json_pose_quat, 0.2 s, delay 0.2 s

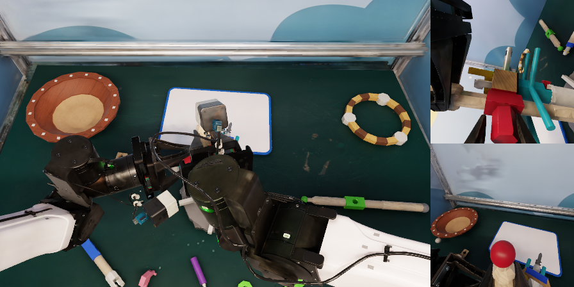R 296 22 276, 94 26 -24, 26 -96 -1, 18. L 296 53 208, 28 -96 0, -23 -7 -97, 35. Camera 4 10 703, 54 -1 -84, -1 -100 1
{"right": {"position": [0.296, 0.022, 0.276], "rotation": [0.084, -0.781, -0.103, -0.611], "gripper": 0.018}, "left": {"position": [0.296, 0.053, 0.208], "rotation": [0.013, -0.182, 0.682, -0.708], "gripper": 0.035}}

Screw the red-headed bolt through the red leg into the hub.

{"right": {"position": [0.296, 0.022, 0.277], "rotation": [0.086, -0.780, -0.102, -0.612], "gripper": 0.000}, "left": {"position": [0.294, 0.053, 0.206], "rotation": [-0.322, -0.480, 0.522, -0.628]}}
